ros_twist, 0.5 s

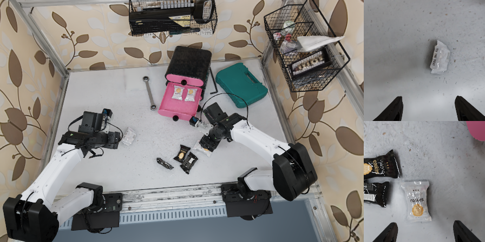R 214 -167 88, 23 23 -94, 80 -59 5, 64. L 237 241 128, 46 -13 -88, -27 -96 0, 63. Camera -193 -37 969, 50 -3 -87, -8 -100 -1

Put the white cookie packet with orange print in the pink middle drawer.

right_twist: {linear: {x: -0.001, y: 0.000, z: 0.000}, angular: {x: -0.01, y: 0.00, z: 0.00}}
right_gripper: {position: 0.065}
left_twist: {linear: {x: 0.000, y: 0.000, z: 0.000}, angular: {x: 0.00, y: 0.00, z: 0.00}}
left_gripper: {position: 0.064}
